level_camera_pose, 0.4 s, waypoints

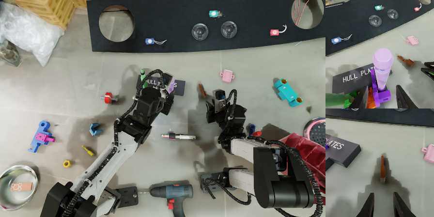R 213 775 280, -26 51 82, 96 3 29, 28. L 17 640 280, 42 50 76, 87 0 -49, 41. Camera 829, 0 95 31, 100 0 0
R553694320474551582596503529028 L504660320542550576587500451041

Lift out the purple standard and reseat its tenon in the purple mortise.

R553694320474551582596503529029 L507663326543550575587500451042
